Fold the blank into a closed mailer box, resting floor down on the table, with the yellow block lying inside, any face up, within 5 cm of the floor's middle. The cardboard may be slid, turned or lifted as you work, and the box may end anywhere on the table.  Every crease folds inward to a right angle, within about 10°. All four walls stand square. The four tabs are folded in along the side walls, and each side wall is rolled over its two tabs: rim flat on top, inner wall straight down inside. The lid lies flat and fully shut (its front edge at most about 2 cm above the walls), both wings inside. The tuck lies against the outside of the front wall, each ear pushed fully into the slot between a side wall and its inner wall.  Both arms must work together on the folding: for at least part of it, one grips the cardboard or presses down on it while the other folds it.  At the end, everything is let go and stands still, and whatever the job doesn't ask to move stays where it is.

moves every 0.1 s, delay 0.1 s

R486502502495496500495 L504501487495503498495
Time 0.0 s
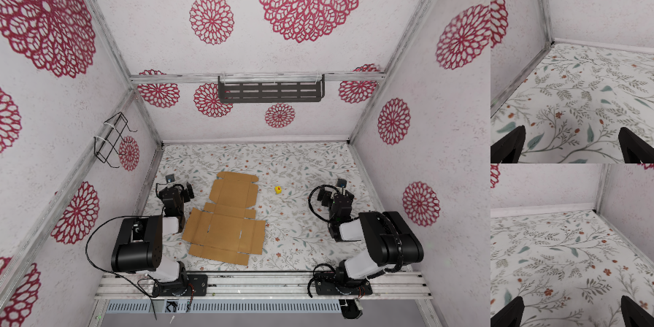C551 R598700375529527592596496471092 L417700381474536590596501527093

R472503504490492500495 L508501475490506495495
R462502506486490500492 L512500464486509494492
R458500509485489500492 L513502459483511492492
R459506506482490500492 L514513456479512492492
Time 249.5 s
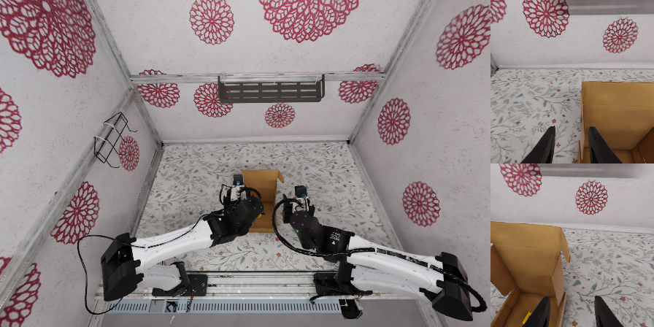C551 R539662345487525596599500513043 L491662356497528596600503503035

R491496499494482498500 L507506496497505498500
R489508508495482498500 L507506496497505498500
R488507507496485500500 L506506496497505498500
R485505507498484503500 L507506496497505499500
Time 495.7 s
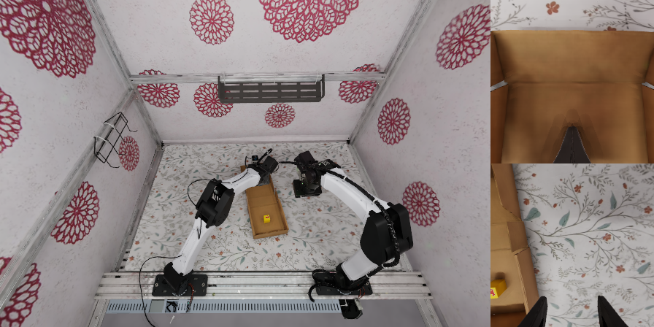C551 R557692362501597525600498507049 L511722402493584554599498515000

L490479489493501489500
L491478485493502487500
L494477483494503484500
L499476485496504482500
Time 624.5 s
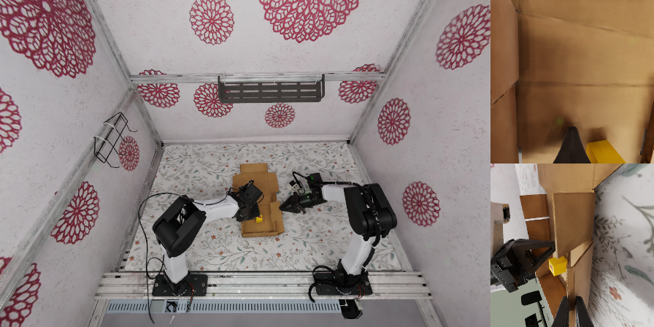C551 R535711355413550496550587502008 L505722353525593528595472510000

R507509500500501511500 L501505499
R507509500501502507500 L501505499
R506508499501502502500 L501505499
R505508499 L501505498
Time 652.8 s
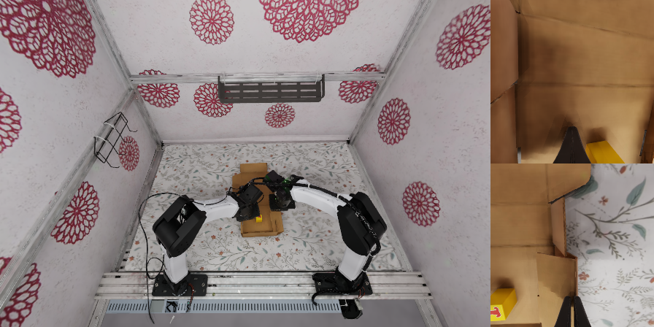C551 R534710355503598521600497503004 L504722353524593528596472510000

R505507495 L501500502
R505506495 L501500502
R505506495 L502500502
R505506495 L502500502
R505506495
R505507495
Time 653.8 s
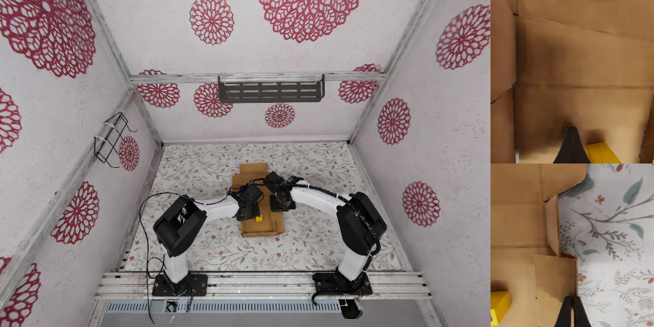C551 R535711355504597522600495503004 L505722353524593529596472510000

R501503495
R501503495
R501503495
R501503495
R501502495
R500502495
R499501495
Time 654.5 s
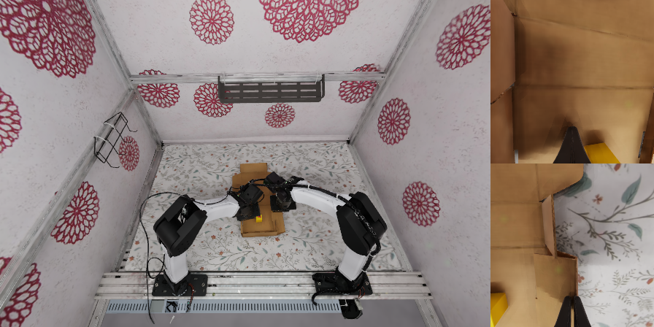C551 R536711355505597522600494503004 L505722354524593529596472510000

R499501495
R499500496
R499500495
R499500495
R499501495
R499500495
R499500495
R500501496 L500501500
R502502497 L501501501
R503503497
R503503497
R501502498499499504500
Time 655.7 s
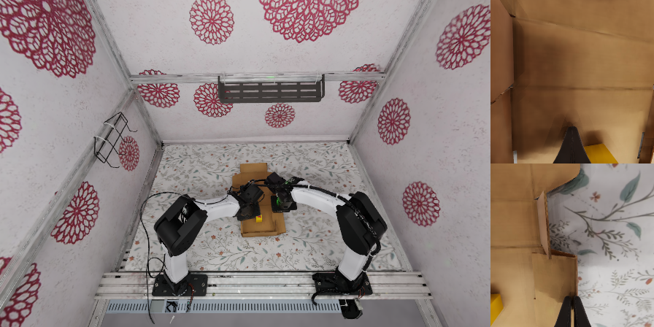C551 R537712355505598521600494503004 L505722354524593528596472510000

R501501499499499506500
R500500499499499509500
R498496499500499510500
R496493501502498511500
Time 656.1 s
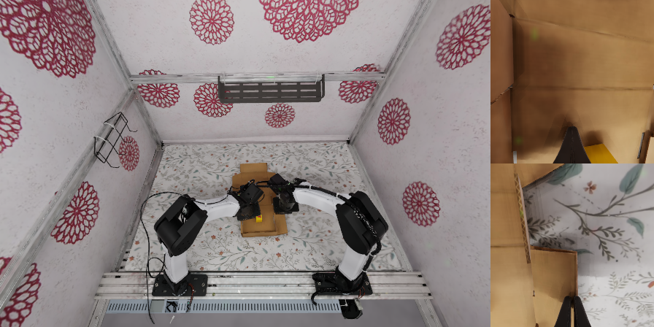C551 R539715354503598518600496503004 L505722354524593528596472510000

R495491503502498512500
R496492504503499512500
R496492505503499512500
R496493505503499511500
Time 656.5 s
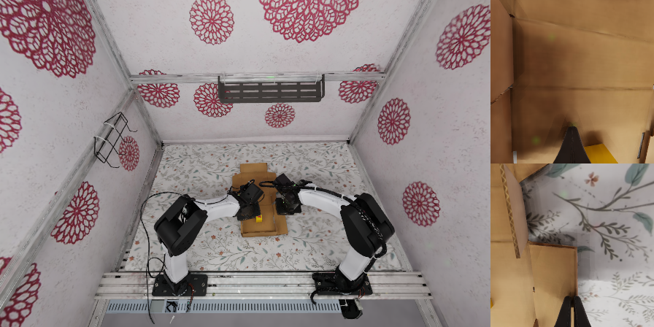C551 R540716353494598517600505502004 L505722354524593528596472510000

R496492506503499511500
R496492506503499511500
R497492506504499511500
R497492506504498511500
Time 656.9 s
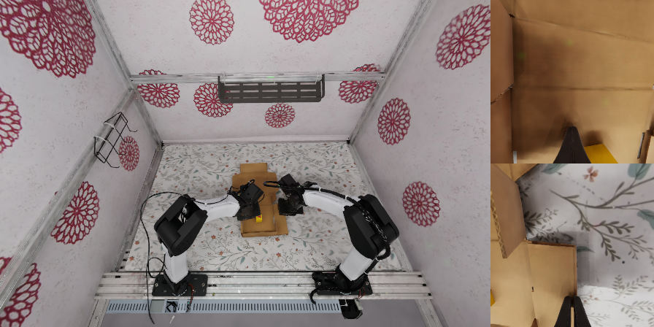C551 R540717353487598516599513502004 L505722354524593528596472510000

R496492507504498511500
R495491507504498509500
R494490507504499506500
R494488507505499505500
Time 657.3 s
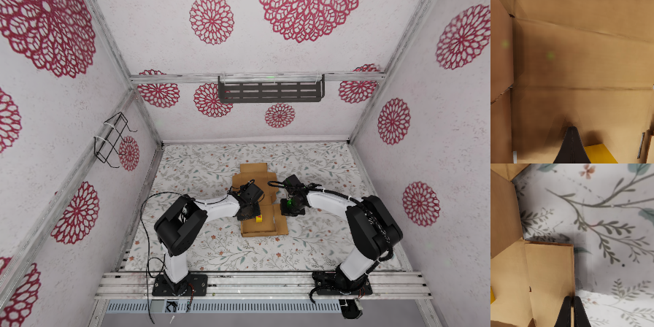C551 R541718352480597515598520502004 L505722354524593528596472510000

R495488507505499504500
R495488506504499504500
R496489506504499503500
R496489506504499503500
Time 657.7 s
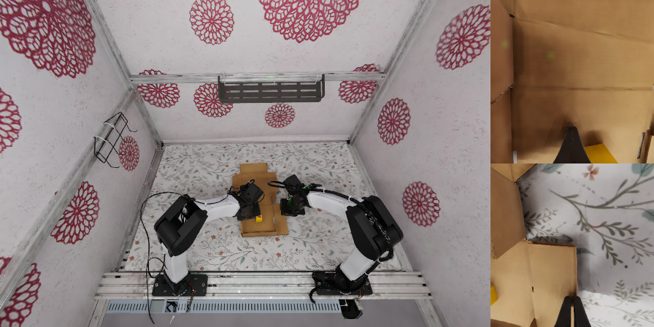C551 R541718353479596516598521502004 L505722354524593528596472510000

R496489506504499503500
R496489506504499503500
R496489506504499503500
R496489506504500503500
R496489506504500503500
R497489506504500503500
R497491506503500502500
R497492505503500502500
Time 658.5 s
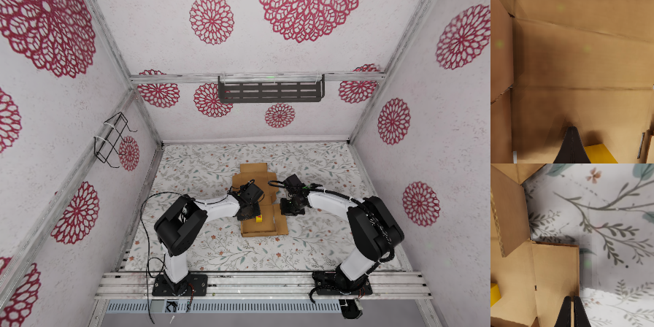C551 R540717353478596517598522503004 L505722354524593528596472510000

R498492505503500502500
R498492505503500502500
R498492505503500502500
R498492505503500502500
R497492505503500502500
R498493505503500502500
R498496504
R499497503
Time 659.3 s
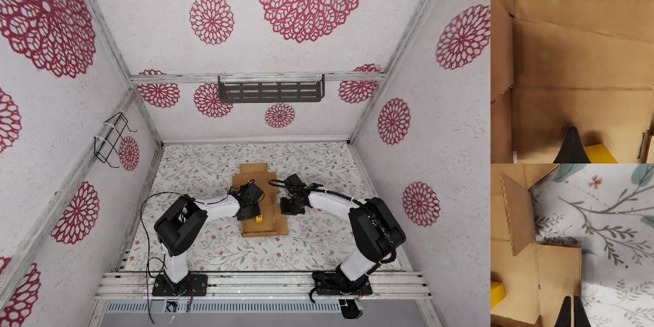C551 R540716354477596518597523503004 L505722354524593528596472510000

R499498502
R499498502
R499498501
R499498501
R499498501
R499498501
R499498501
R499498501
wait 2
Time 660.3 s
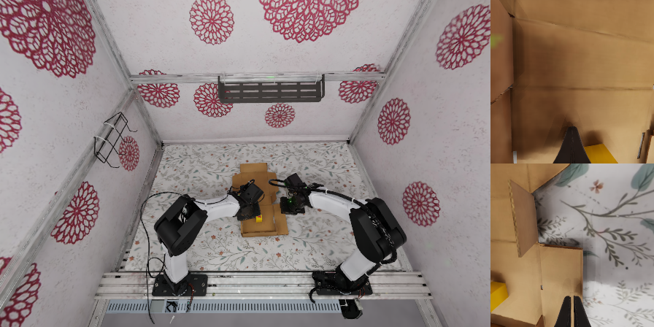C551 R540716354476595519597524503004 L505722354524593528596472510000

hold
R499496501500500497525
R498492501500499494525
R497487502500499492514
R497485502500500490500
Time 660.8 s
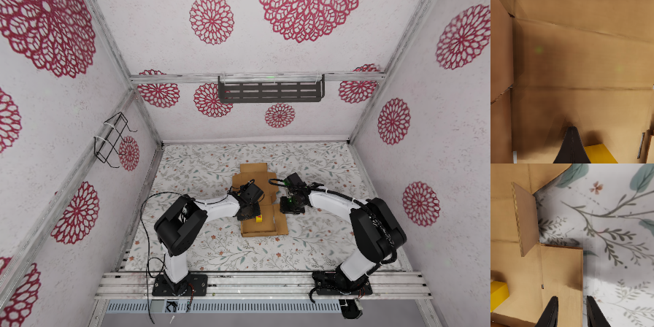C551 R539714354477595520597523503028 L505722354524593528596472510000

R500492500499500489540
R505501498497501487540
R508507498495502486522
R508510499495502486500
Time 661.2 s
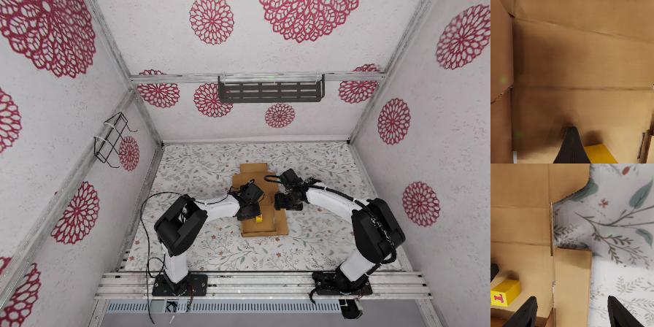C551 R538709356483596521598516506068 L505722354524593528596472510000

R507509499495502486500
R506508499496502486500
R505508499497502487521
R505510498497502487521
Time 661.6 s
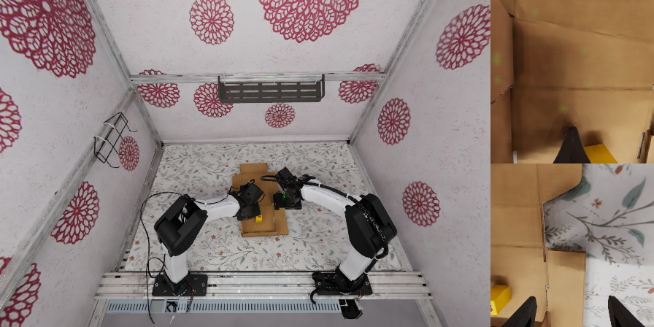C551 R538710357492598519600507506073 L505722354524593528596472510000

R506511498498502488511
R506511498498502488500
R505510498498502489500
R504509499499502489500
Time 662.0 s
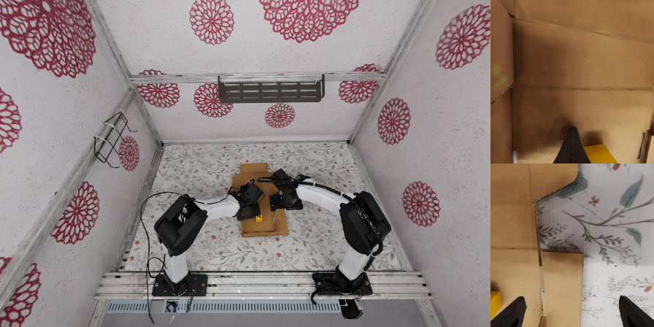C551 R538712356499598518600500506089 L505722354524593528596472510000

R504509499499502489500
R504510499499502488500
R505512499499502490500
R505513499499502492500
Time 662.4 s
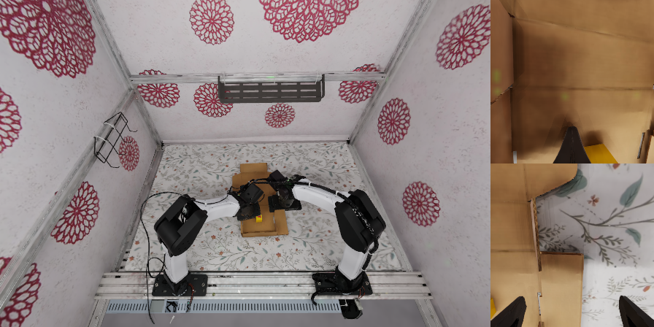C551 R538714356505598518600494506089 L505722354524593528596472510000

R506513499499502494500
R505515499499502494500
R505515498499502494500
R505514497498502494500
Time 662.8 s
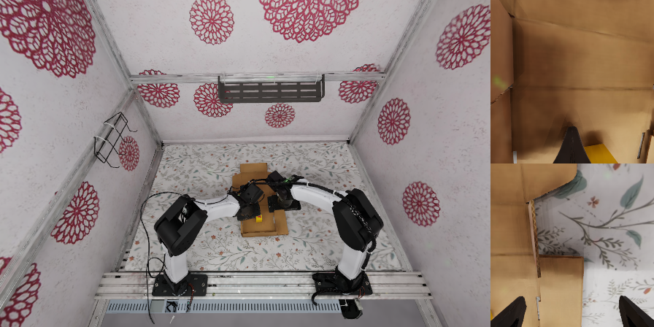C551 R538715357506598519600493505089 L505722354524593528596472510000

R506513496498501494500
R505511496498501495500
R505511497498501495500
R505511496498501495500
R505511496498501495500
R505511496498501495500
R506511496498501495500
R506511496498501494500
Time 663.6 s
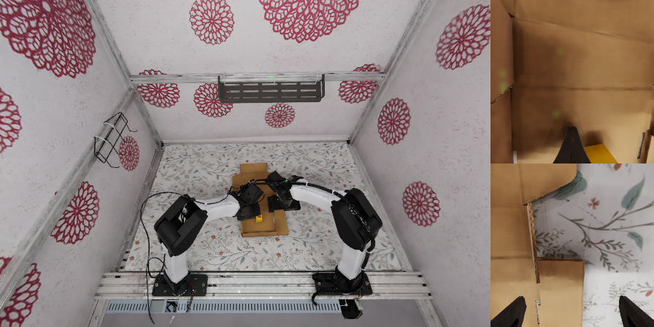C551 R538715357507598519600492505089 L505722354524593528596472510000

R505510496498501495500
R504508497499501496500
R504507497499501496500
R504506497499501496500
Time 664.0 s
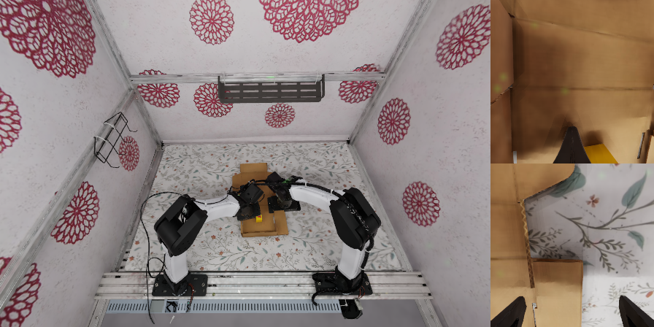C551 R539717357508598518599491505089 L505722354524593528596472510000

R504506497499501496500
R503506497499501496500
R503506497499501496500
R503506497499501496500
R504506497499501496500
R504506497498501497500
R504505497498501497500
R503504497499501497500
R503504497
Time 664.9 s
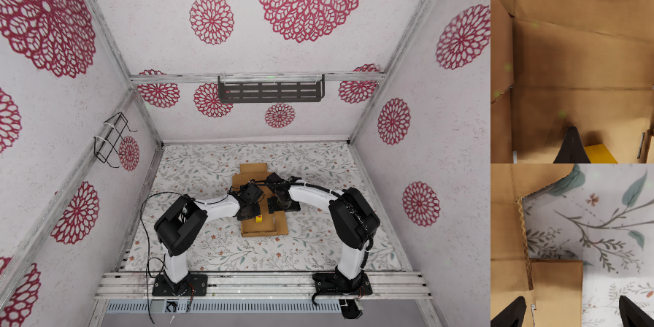C551 R539717357509598518599490505089 L505722354524593528596472510000

R503504498
R504504497
R503504498
R503504497
R504504498
R503504498
R503504497
R503504497
R504506498
R504508498
R504509498
R504510498
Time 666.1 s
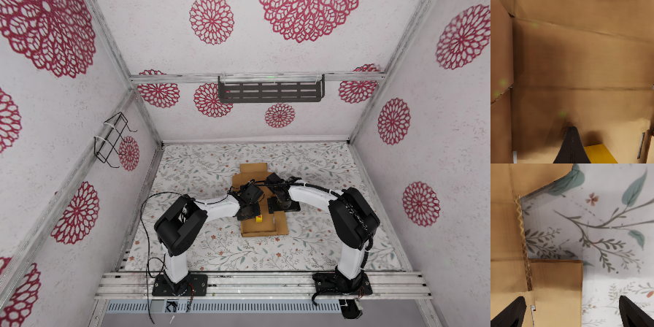C551 R539718357510598518599489504089 L505722354524593528596472510000

R504509498
R503508499
R503507499
R503507499
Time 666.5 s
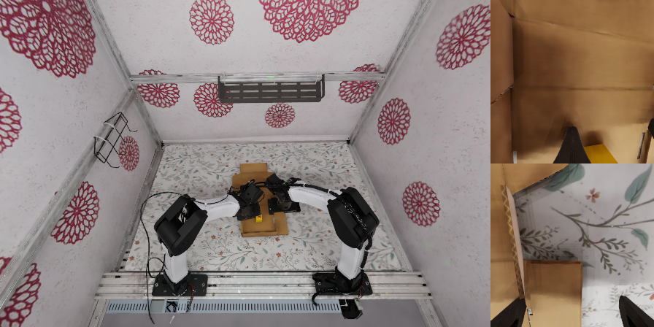C551 R539719356510598518599489504089 L505722354524593528596472510000

R504506499
R504506499
R503505499
R503505499
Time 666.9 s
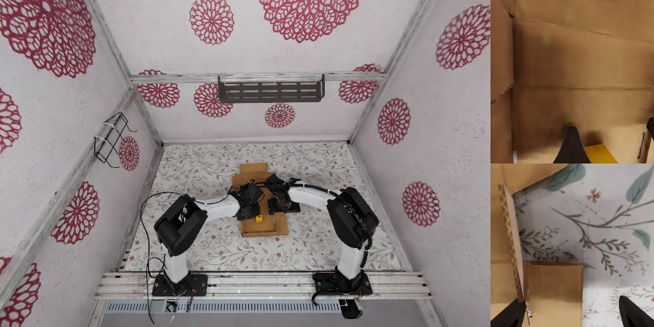C551 R539719356510598518599489504089 L505722354524593528596472510000

R504505499
R504505499
R504505499
R503505499
R504505499
R503504499
R503503499
R502502499
R502502499
R502502499
R502502499
R502502499
R502502499
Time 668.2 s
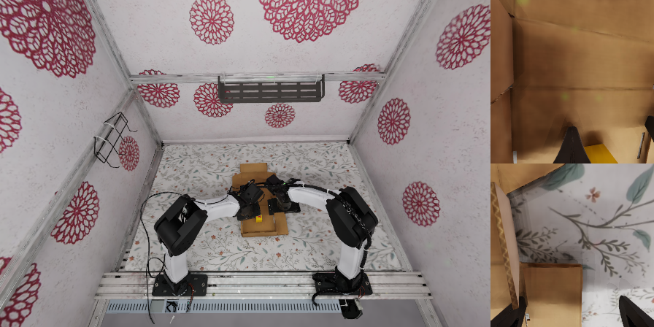C551 R539720356511598518599488504089 L505722354524593528596472510000

R502502499
R502502499
R502502499
R502502499
R502502499
R503501499 L501501501
R504501499
R504501499
R505501499
R505501498
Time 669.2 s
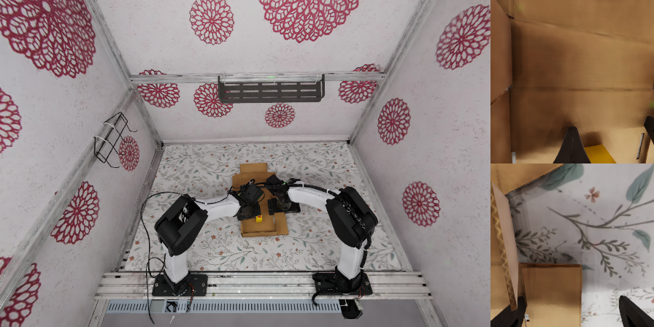C551 R539720356511598518599488504089 L505722354524593528596472510000

R505501498
R505501498
R505501498
R505501498
R505501498
R505501498
R504500499
R504500499
R504500499
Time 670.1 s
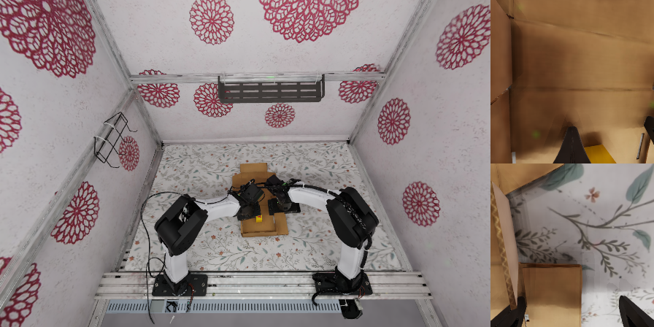C551 R539720356510598519599489504089 L505722354524593528596472510000

R504500499
R504500499
R504500499
R504500499
R504500499
R503500499
R503500499
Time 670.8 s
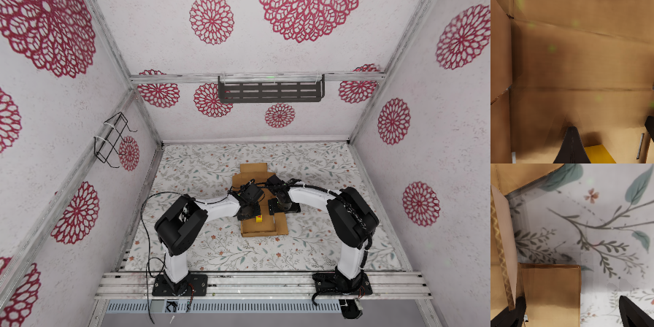C551 R540720357510598519599489505089 L505722354524593528596472510000

R502500498
R502500498
R501500498
R501500498
R501500498
R501500498
R501500498
R501500498
R501500498
R502500498
R503500499
R503500499
R504500499
R504499499
R504497499
R505496498
R505495498
R505494499
R505492499
R504491498
R504489499
R503488499 L499501499
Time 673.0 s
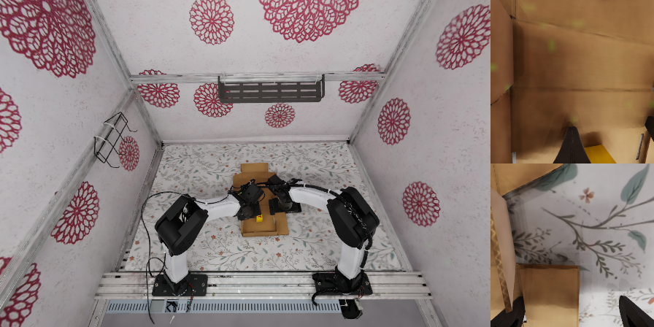C551 R541720356511598518599488504089 L506722354525593529595472510000

R503487499 L498501499
R503485500 L498501498
R502484500 L497501498
R501483501 L497501498
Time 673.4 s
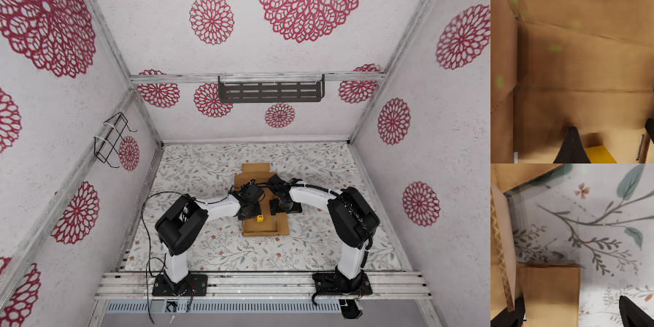C551 R542720356512598517599487504089 L506722355525592529595471509000

R500481503 L496501498
R500480504 L496501497
R496480507503499504500 L496501497
R495481507503499504500 L495501497
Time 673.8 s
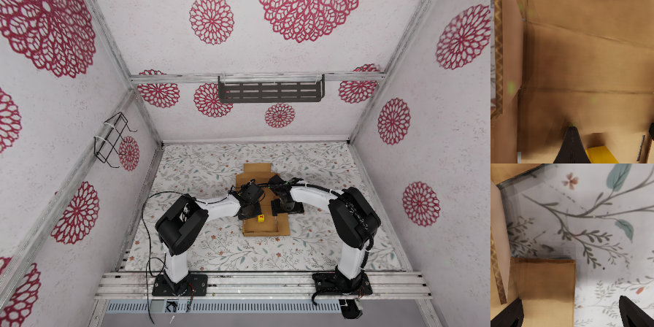C551 R544719354514598515599485504089 L507722355526592529595470509000

R495482507503499504500 L495501497
R495483507503499503500 L495501497
R494483507503499503500 L495501497
R494483507503499503500 L495501497
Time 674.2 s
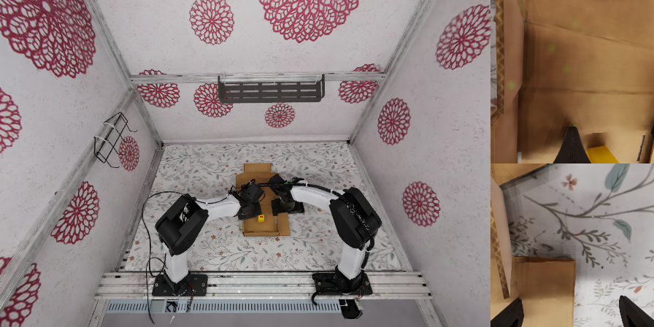C551 R544719354514598515599485504089 L507722355526592529595470509000

R495484507503499504500 L495501497
R494484507504499504500 L496501498
R494484507504499504500 L496501498
R494485507504499504500 L496501498
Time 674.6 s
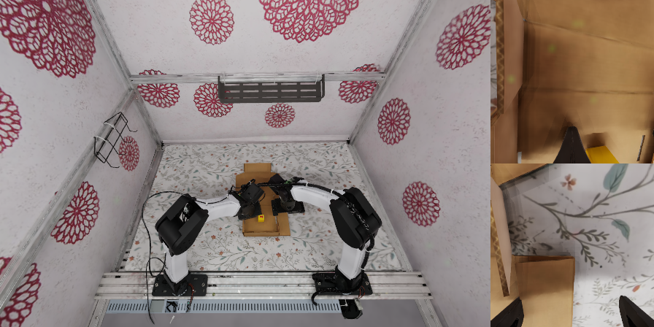C551 R544718354514598514599485505089 L507722355526592529595470509000

R493485507504499504500 L496501498
R493486507504499504500 L496500498
R493486507504500504500 L496501498
R493486507504500504500 L496501498
R493486507504500504500 L496501498
R493486507504500504500 L496501498
R493486507504499504500 L496501498
R493487507503499504500 L496501498
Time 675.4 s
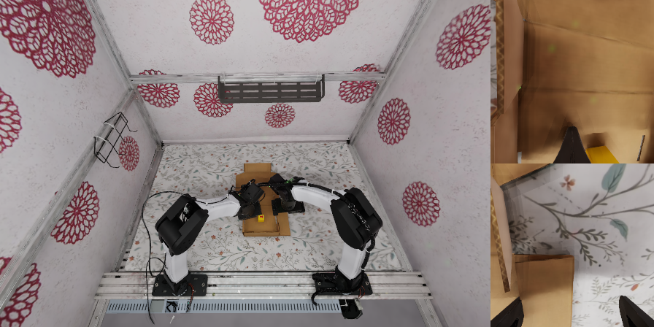C551 R544718354514598515599485505089 L507722355526592529595470509000

R493490507503499503500 L496501498
R492492508503499503500 L496501498
R491493508503499503500 L496501498
R491493508503499503500 L496501498
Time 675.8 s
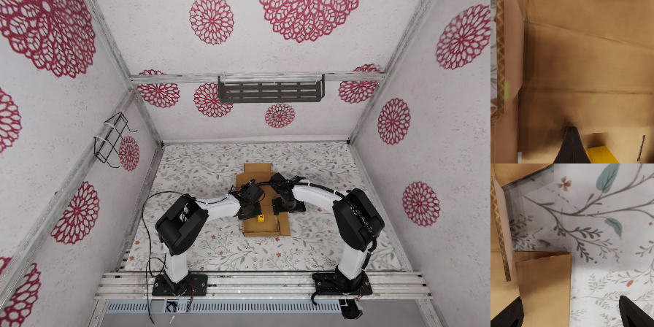C551 R545716354514598515599485504089 L507722355526592529595470509000

R491494508503499504500 L497501498
R491494508503499504500 L498501498
R491494508503499504500 L498501498
R491494508503499504500 L499500498
R491494508503499504500 L498500498
R491494508503499504500 L499501498
R491495508503500504500 L499501498
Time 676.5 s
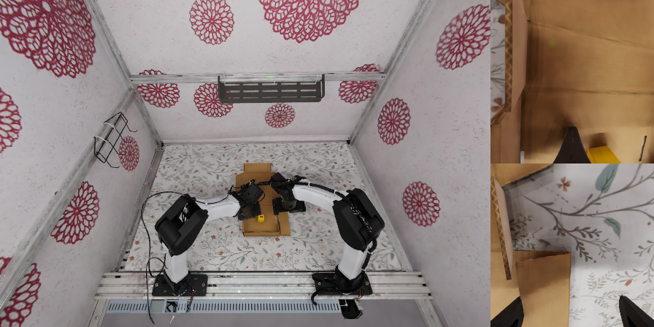C551 R545716354514598515599485505089 L506722355525592529595471509000

R492496506503500504500 L499500498
R492497504502500503500 L499500498
R493498503502500503500 L499500498
R494498503502500503500 L499501498
R493498503502500503500 L499501498
R494498503502500503500 L499501498
R494498503502500503500
R494498503502500503500
R494498502 L499501498
R494498502 L499500499
R494498502 L499500498
R494499502 L499500499
R494499502
R494499502
R494500502
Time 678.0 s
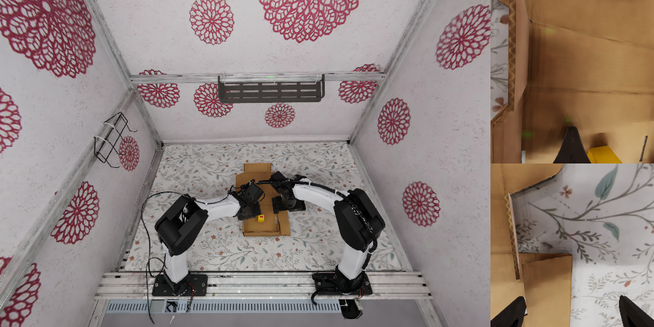C551 R544715355513598516599486504089 L506722355525592529595471509000

R494500501501501502500 L500502499
R495501499501502501500 L500503500500500500500
R495502498501503501500 L501503500
R496503497501504501500 L500503500
R497505497501504501500 L500503500
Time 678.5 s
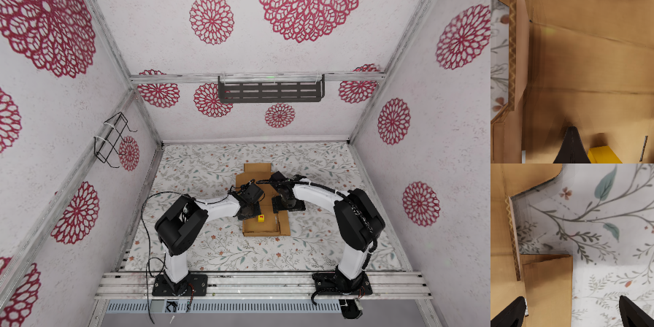C551 R544715356513598516599486503089 L506722355525592529595471509000

R497507497 L500503500
R498509497 L500503500
R498511497 L500503500
R498512496 L500503500
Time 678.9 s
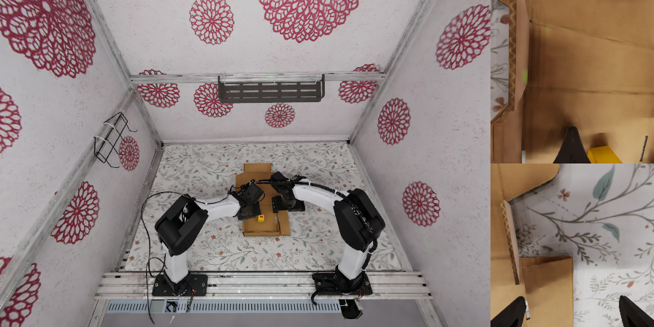C551 R544715356513598517599487500089 L506722355525592529595471509000

R498513497 L500503500
R498512496 L501503500
R498510496 L500503500
R498509496 L500503500
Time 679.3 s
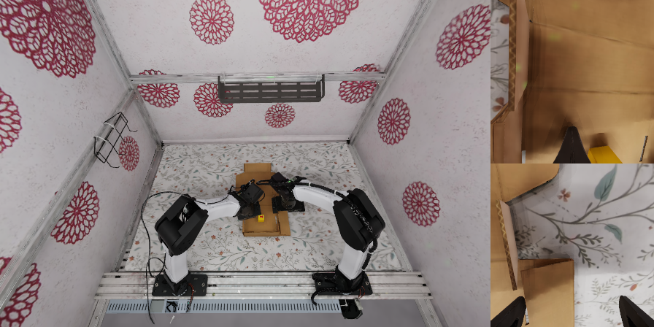C551 R544716356512598518599488500089 L506722355525592529595471509000

R499509495 L500503500
R499509495 L500503500
R499509495 L500503500
R499510495 L500503500
R499510495 L500503500
R499509496 L500503500
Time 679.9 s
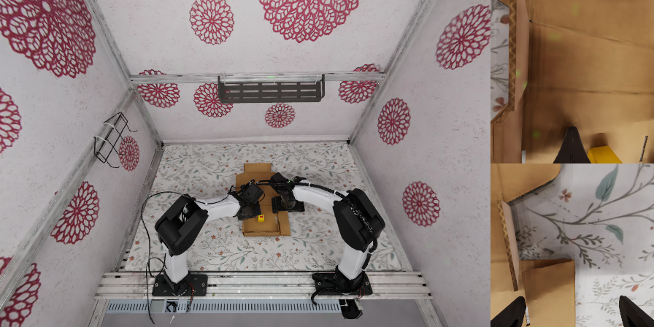C551 R543717356512598518599488500089 L506722355525592529595471509000

R499507497 L500503500
R500507497 L500503500
R500507497 L500503500
R500507497 L500503500
R500507497 L500503500
R500507497 L501503500
R500507497 L500503500
R500507497 L500503500
R501505498 L500503500
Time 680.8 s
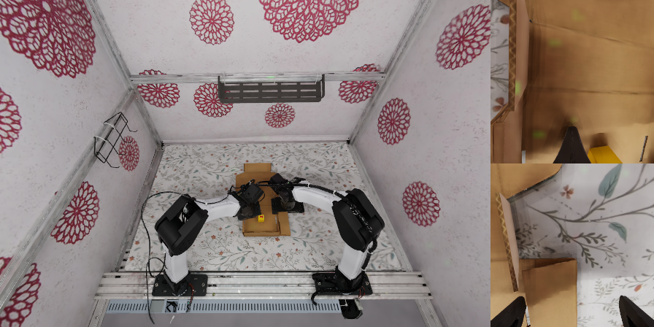C551 R543718355512598518599488500089 L506722355525592530595471509000

R501503499 L500503500
L501503500
L500503500
R503500500 L500502500
R506499500 L500501500
R508498500
